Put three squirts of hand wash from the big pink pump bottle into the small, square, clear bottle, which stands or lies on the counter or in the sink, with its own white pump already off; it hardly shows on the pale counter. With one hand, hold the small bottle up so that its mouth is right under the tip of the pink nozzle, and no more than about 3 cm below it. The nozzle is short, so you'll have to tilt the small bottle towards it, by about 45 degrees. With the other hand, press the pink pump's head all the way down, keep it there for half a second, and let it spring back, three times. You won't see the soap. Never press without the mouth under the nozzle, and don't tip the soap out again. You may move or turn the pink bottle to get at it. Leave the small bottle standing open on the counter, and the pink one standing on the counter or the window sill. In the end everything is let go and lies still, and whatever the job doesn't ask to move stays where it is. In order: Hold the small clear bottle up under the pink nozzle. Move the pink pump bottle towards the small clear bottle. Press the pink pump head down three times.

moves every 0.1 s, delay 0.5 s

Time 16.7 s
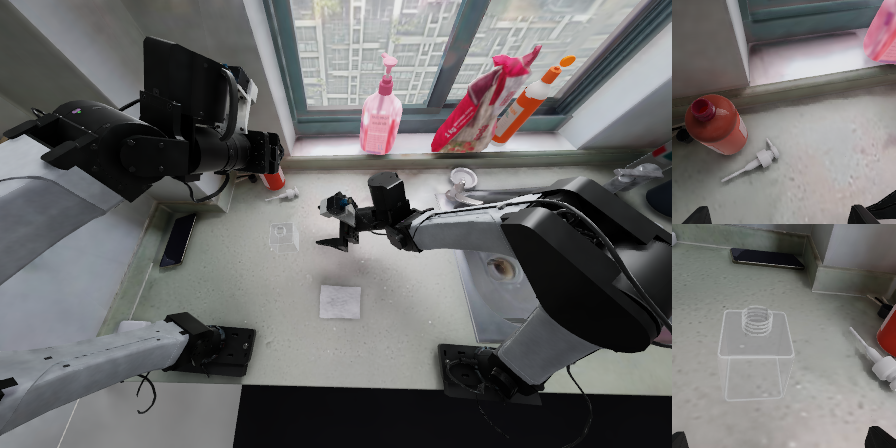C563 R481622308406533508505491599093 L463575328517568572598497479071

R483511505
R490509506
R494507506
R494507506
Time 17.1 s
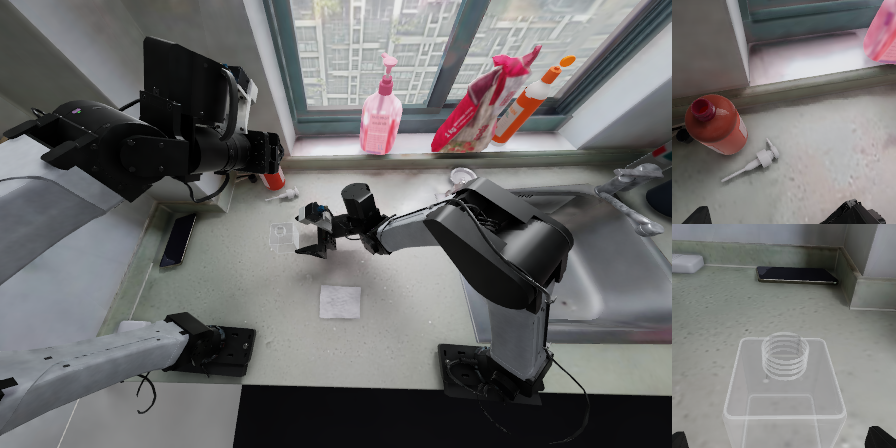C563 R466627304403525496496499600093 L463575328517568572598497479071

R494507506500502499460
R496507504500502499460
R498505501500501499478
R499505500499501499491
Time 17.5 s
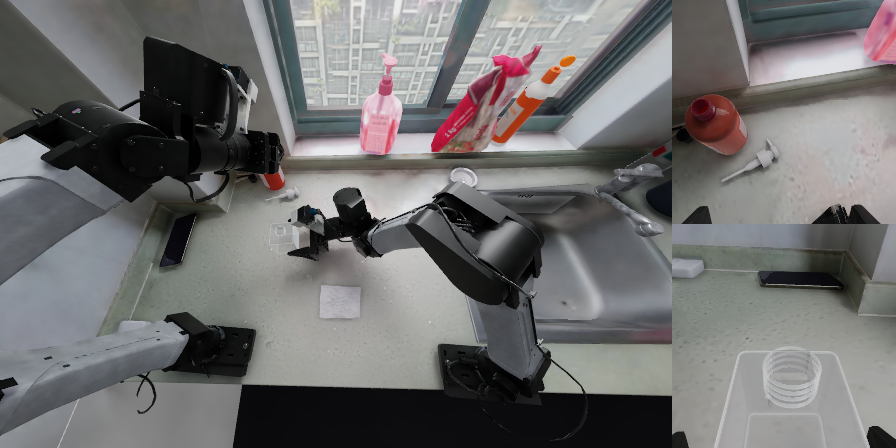C563 R462628304403523496495500600093 L463575328517568572598497479071

R500505499499500498491
R500505499499500498492
R501505499
R501505499
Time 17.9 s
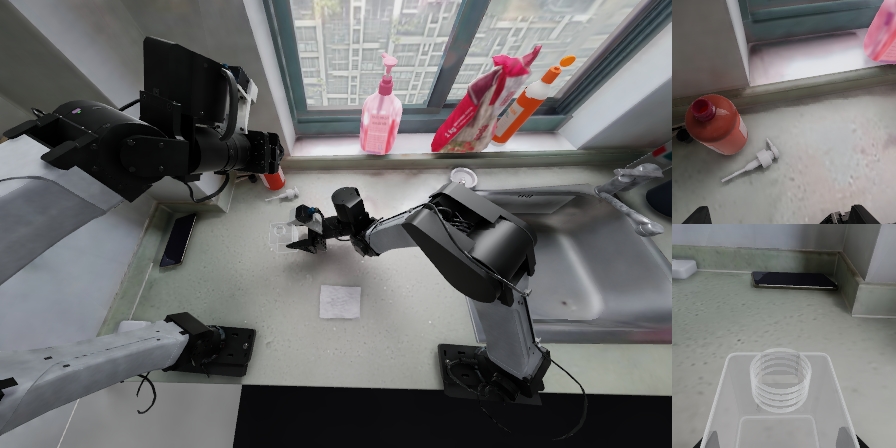C563 R461629306403523497497499600062 L463575328517568572598497480071

R501505499
R501505499
R501505499
R502505499
R502504499
R502505498
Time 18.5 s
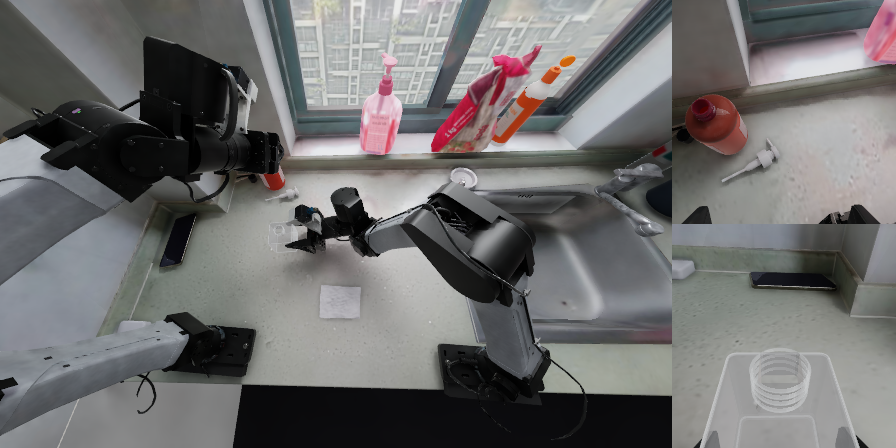C563 R460629306403523498498499600062 L463575328517568572598497480071

R501504499
R502504499
R502504499
R501504499
R501504499
R501503499
R502492499500500500490
R502480500501500501490
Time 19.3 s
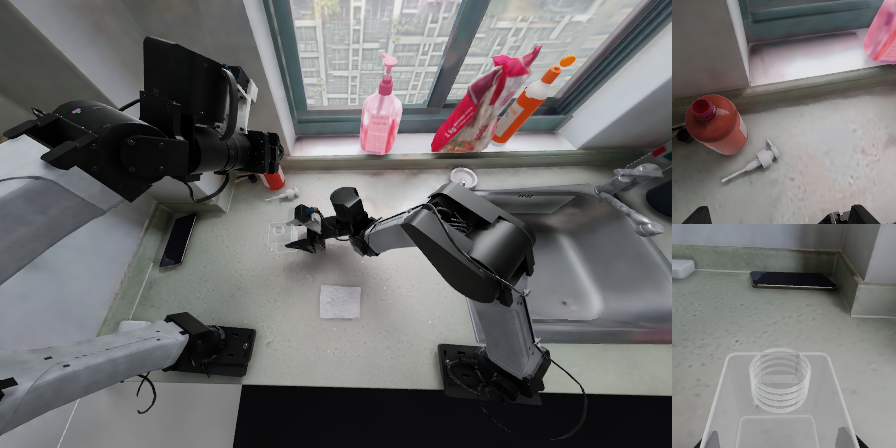C563 R460629306403523498497499600062 L463575328517568572598497480071

R514465502504503500490
R526451504507505500490
R544446508512509500490
R554442516518511502490
R561444520523512502490 L512501507504500499500
R562449519525512501490 L524501513508500498500
R561452516525511500490 L543501524514500497500
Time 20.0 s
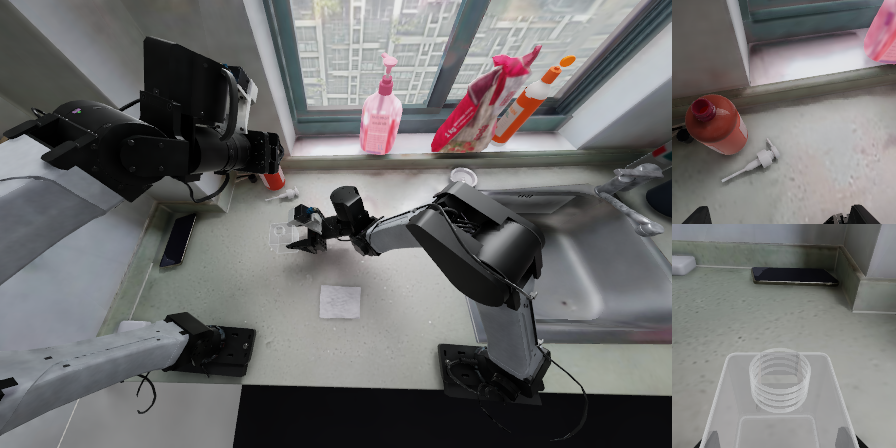C563 R462628304404527498498500600062 L463575329517568572598497480071

R561453515526510499490 L555501532519500495500
R561453515526510499490 L561501539523499493500
R562455515526510498490 L562499542525498492500
R562457513526510498490 L562494543527497491500
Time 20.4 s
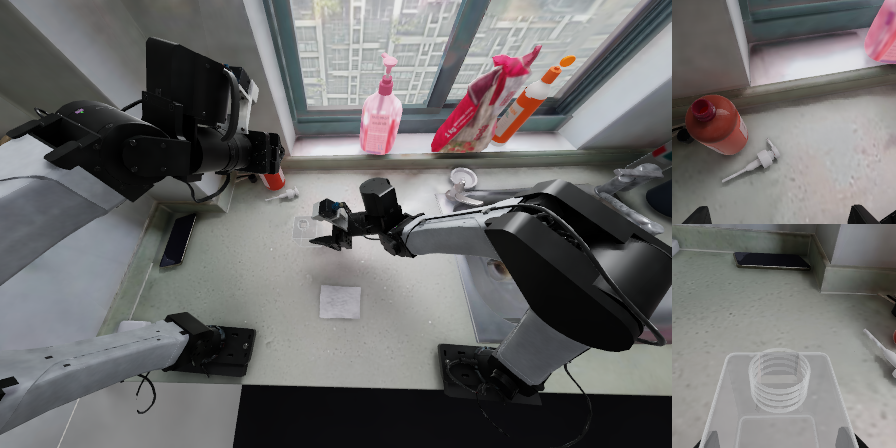C563 R481621307407534512509492599062 L465575329517567572598498479071

R562459513525510497490 L562489543528498490500
R561459512525510496490 L563484543530498489500
R560459511525509496490 L564477543531499489500
R554461508524507496490 L561472539531499488500
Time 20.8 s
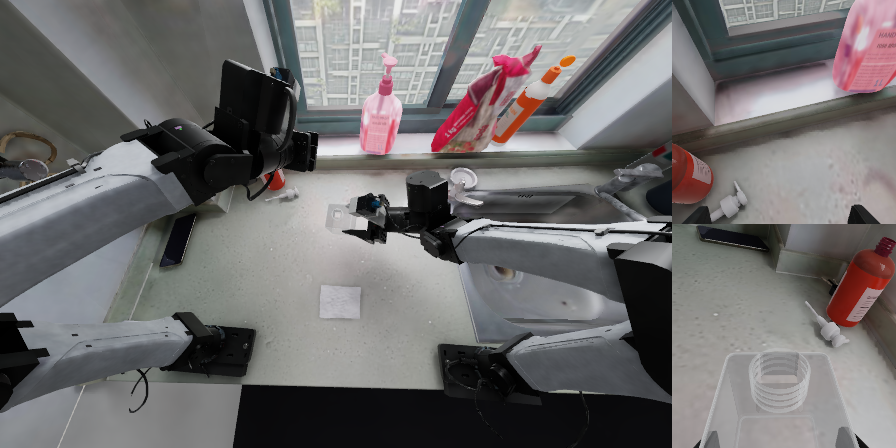C563 R503614311412537530521474594062 L482579337521556580597501474071

R549463506522505497490 L556471535529500489500
R538466503520503497490 L546472528525500490500
R532467502519501498490 L539475523522500492500
R523468501518500499490 L530479516518500493500
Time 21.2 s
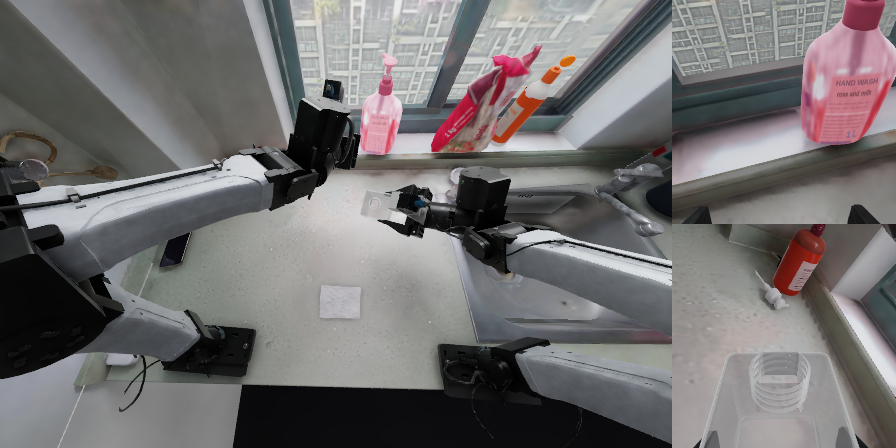C563 R525608316421537549532457585062 L503585349523537590597503474071

R518469501517499500490 L524484512515500494500
R509471500515498501490 L515488506510500496500
R502471499513497501490 L508491502506500497500
R498472499512496502490 L504493499504501498500
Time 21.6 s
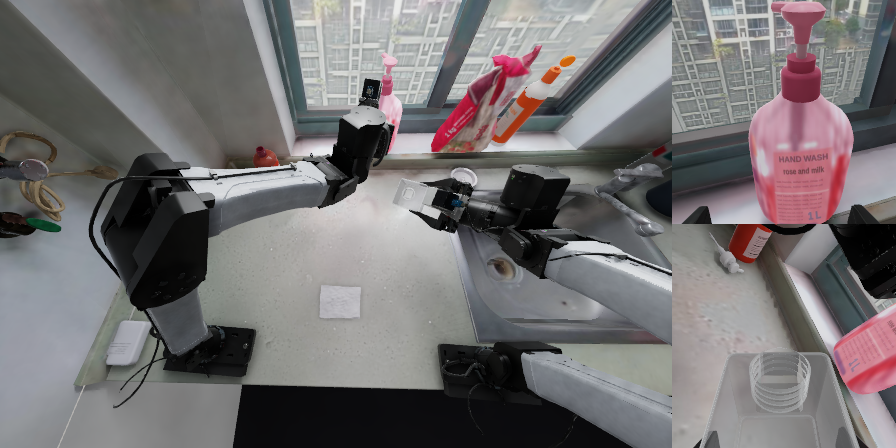C563 R543604319430536562537444574062 L521585360526514596596502474071

R497472499512496502490 L503494498503501498500
R497472500512496502490 L503496498502501499500
R497472501512497502490 L503497498
R498474502511498502490 L503498498
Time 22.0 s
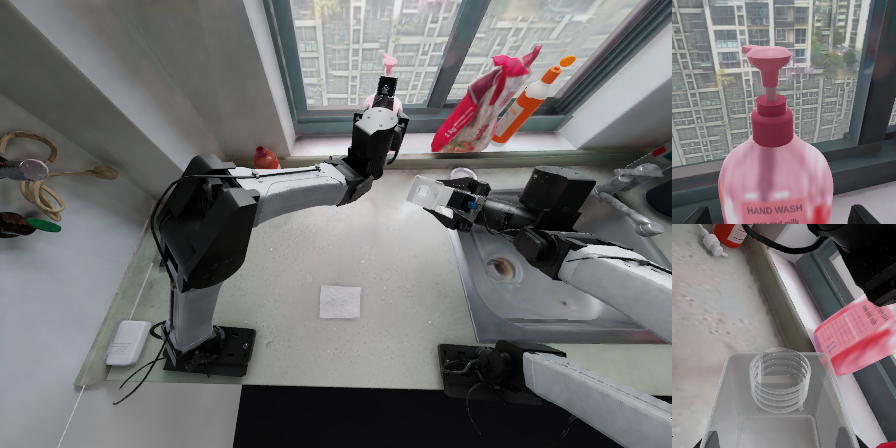C563 R550603320433534566538440570062 L528582364526502597597501474071

R499480503509499502490 L503499499
R500488503505500501490 L502501499
R501494503 L501502500
R501497502 L501502500
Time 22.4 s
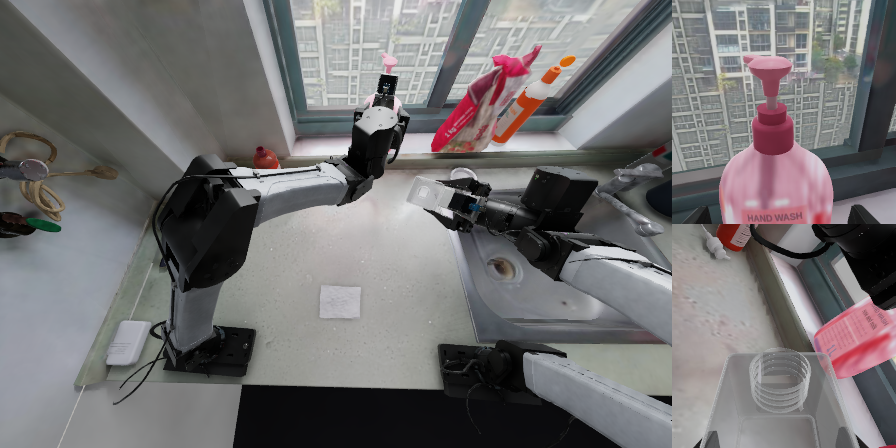C563 R550601319432533565537438570062 L528581365525499597597501475071

R501498502 L501503500
R501499501 L501503500
L501503500
L500502500
